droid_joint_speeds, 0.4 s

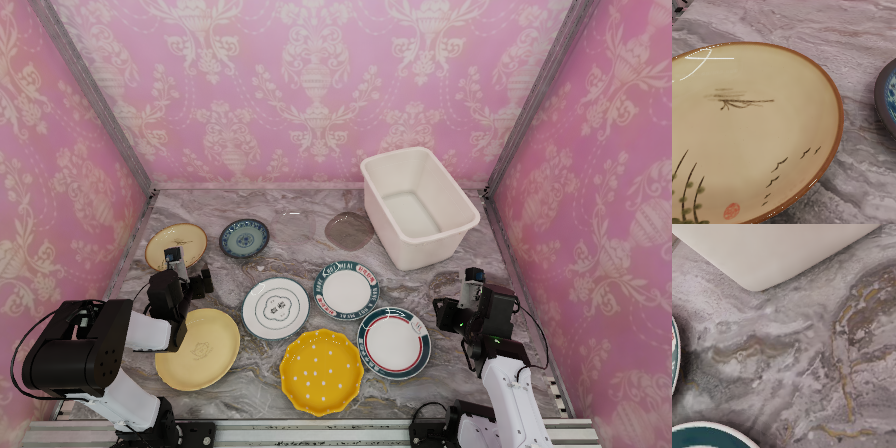R joints -14 50 23 -18 -23 7, 268 -303 103, 72 23 -66, -4 -93 -36, 29. L joints 1 95 20 52 -9 -2, 384 343 67, 90 18 -39, 18 -98 -4, 93. Camera -109 -46 883, 62 0 -78, 0 -100 0

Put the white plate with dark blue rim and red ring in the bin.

[-0.46, 0.27, 0.36, -0.91, -0.55, -0.49, 0.70, 0.00, 0.00, 0.00, 0.00, 0.00, 0.00, 0.00]
